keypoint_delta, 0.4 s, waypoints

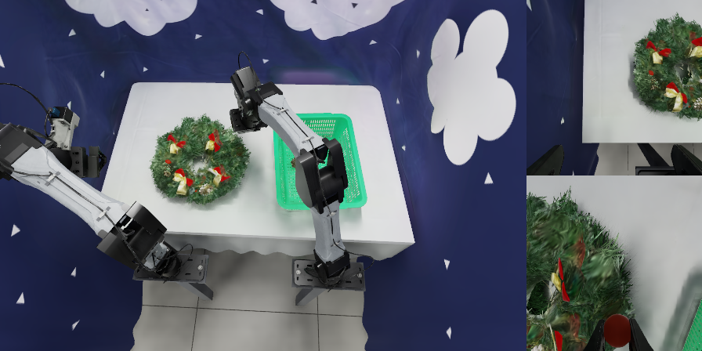R -59 796 580, -27 91 31, 94 17 31, 21. L -424 647 376, 4 83 55, 100 -1 -5, 92. Camera 953, 0 89 46, 100 -1 0

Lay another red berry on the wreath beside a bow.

R390519543472477508426470509 L500500500500500500500500501
